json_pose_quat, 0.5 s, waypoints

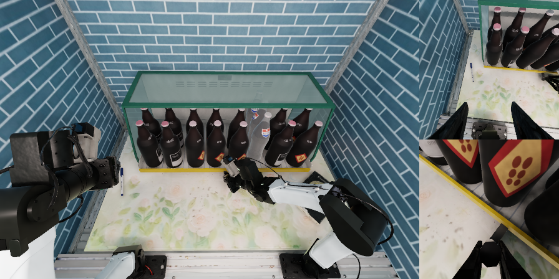R 331 -30 78, 57 48 -67, 65 -76 0, 23. L 188 327 394, 70 8 -71, 11 -99 0, 60. Camera -61 61 798, 65 -2 -76, -1 -100 1
{"right": {"position": [0.331, -0.030, 0.078], "rotation": [0.140, -0.857, -0.316, -0.381], "gripper": 0.023}, "left": {"position": [0.188, 0.327, 0.394], "rotation": [0.020, -0.922, -0.051, -0.383], "gripper": 0.060}}

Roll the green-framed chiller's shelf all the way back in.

{"right": {"position": [0.370, -0.028, 0.075], "rotation": [0.129, -0.854, -0.312, -0.396], "gripper": 0.000}, "left": {"rotation": [0.022, -0.924, -0.050, -0.379]}}
